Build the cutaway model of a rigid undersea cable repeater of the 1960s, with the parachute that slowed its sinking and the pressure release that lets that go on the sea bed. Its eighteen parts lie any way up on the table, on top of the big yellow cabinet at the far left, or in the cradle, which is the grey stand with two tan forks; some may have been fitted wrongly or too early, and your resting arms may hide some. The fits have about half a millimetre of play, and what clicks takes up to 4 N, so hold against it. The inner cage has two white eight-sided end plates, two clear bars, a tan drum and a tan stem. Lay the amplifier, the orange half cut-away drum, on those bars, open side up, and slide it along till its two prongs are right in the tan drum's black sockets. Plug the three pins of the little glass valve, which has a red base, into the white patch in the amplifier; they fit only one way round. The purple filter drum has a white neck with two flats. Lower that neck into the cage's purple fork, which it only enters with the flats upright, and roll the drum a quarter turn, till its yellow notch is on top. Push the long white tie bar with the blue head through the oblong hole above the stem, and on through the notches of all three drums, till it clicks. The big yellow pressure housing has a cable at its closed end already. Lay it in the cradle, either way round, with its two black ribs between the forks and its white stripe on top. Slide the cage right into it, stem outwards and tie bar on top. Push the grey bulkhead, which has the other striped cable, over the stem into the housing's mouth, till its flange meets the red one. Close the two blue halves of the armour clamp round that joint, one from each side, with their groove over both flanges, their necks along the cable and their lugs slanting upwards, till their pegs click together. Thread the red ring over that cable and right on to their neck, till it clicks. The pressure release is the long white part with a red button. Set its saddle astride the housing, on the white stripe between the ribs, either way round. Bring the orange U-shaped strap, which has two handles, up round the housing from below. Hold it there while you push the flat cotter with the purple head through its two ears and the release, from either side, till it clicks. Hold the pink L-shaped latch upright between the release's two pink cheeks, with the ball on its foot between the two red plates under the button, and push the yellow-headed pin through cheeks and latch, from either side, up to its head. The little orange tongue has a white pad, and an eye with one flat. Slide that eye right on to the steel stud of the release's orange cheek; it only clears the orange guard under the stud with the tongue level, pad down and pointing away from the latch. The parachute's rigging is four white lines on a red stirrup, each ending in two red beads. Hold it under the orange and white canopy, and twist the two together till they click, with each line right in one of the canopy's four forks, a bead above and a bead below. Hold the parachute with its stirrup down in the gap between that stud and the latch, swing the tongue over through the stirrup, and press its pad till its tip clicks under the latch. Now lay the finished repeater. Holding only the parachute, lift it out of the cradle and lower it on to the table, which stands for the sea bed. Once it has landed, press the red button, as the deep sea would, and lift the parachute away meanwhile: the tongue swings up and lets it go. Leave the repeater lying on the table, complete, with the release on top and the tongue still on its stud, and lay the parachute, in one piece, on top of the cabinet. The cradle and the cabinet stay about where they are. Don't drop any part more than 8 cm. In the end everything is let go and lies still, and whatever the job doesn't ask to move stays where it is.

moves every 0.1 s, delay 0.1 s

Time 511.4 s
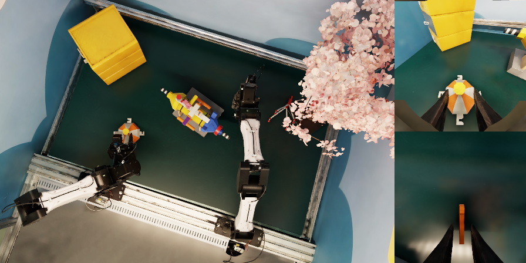C583 R553846337511587547597500477029 L426827293500543590600502499046

R502501509
R501497509
R500494509
R500493508
R500494507
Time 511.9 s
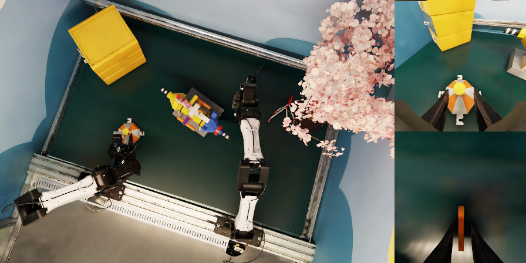C583 R554848337511588547597500477029 L426827293500543590600502499046

R500495507
R500495506
R500498503
hold
hold
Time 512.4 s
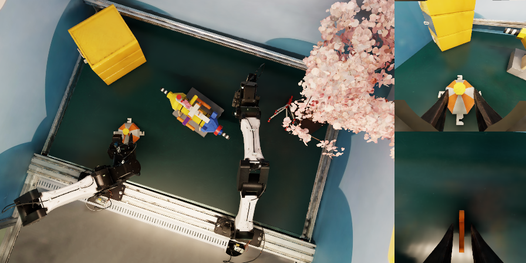C583 R554847339511587549597500477029 L426827293500543590600502499046

hold
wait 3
R499500500500500500470
R499500500500500500470
R499500500500500500488
R500500500500500500493
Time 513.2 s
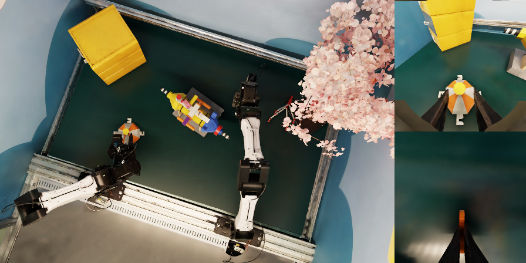C583 R554847339511587549597501477007 L426827293500543590600502499046

R500500500500500500493
R500500500500500500493
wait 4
R498488500
R496475500
R490457499500496500493
R485444497499493500493
R479434491498490500493
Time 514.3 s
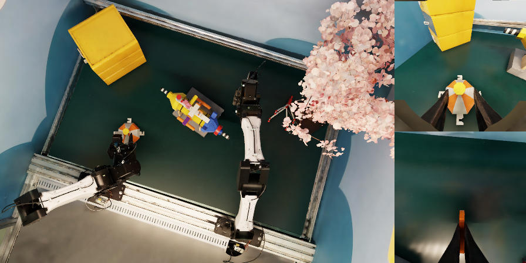C583 R554841340511587549598500478007 L426827293500543590600502499046

R473425487498487500493
R463424478498483500493
R457424470497479500493
R467442472498484500493
R465448470498482500493
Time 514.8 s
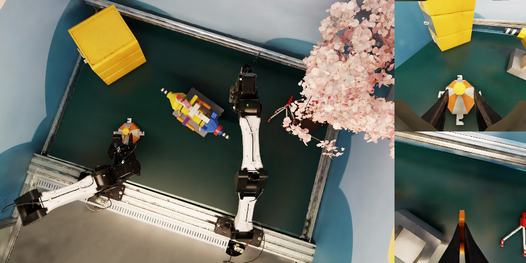C583 R545820339503587549600500494008 L426827293500543590600502499046

R462453466498479500493
R456453463498475500493
R451447462500472501493
R450444460502471501493
R452444459503471501493
